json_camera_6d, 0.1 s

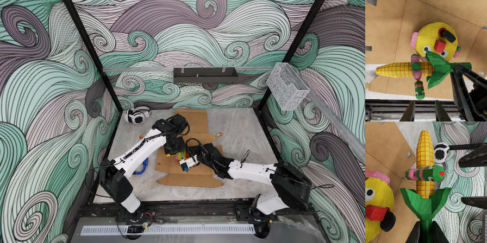R 27 156 824, -67 -22 71, -25 -84 -49, 14. L -25 159 771, 18 54 82, 95 -33 0, 23. Camera 890, -1 -65 -76
{"right": {"position": [0.027, 0.156, 0.824], "rotation": [-0.702, 0.502, -0.505, -0.248, -0.837, -0.487], "gripper": 0.014}, "left": {"position": [-0.025, 0.159, 0.771], "rotation": [-0.271, -0.776, 0.570, 0.945, -0.327, 0.003], "gripper": 0.023}}

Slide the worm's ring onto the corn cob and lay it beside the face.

{"right": {"position": [0.027, 0.156, 0.824], "rotation": [-0.702, 0.501, -0.506, -0.247, -0.838, -0.487], "gripper": 0.000}, "left": {"position": [-0.060, 0.148, 0.738], "rotation": [-0.263, -0.774, 0.576, 0.949, -0.314, 0.012], "gripper": 0.023}}
